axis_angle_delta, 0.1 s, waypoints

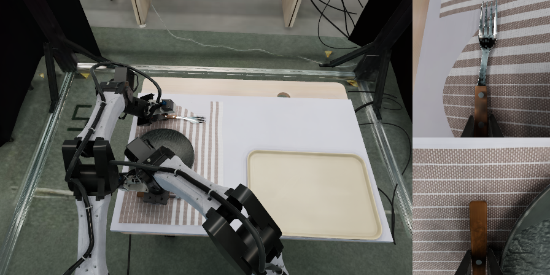R 289 133 18, 0 21 -98, 100 -1 0, 15. L 567 139 18, 21 -64 -74, -96 -1 -27, 14. Camera 58 -16 798, 48 1 -88, 4 -100 1

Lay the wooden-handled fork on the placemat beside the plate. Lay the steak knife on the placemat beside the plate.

right position: 0.0 -0.1 -0.1; rotation: -0.76 0.64 -0.07 0.5; gripper: 0.8
left position: 0.1 -0.2 0.0; rotation: 0.76 -0.20 -0.61 0.7; gripper: 0.8
